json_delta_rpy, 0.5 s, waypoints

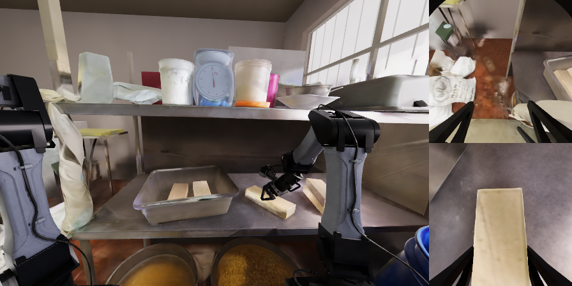R 384 -300 43, 46 38 -80, 56 -83 -7, 76. L 273 589 312, 83 0 -56, 1 -100 1, 92. Camera -249 -4 424, 98 -5 -19, -5 -100 2

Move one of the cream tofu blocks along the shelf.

{"right": {"position": {"x": 50.5, "y": -5.0, "z": 21.3}, "rotation": {"roll": -0.1, "pitch": -5.9, "yaw": -18.7}, "grip": 0.80}, "left": {"position": {"x": 0.0, "y": 0.0, "z": 0.1}}}
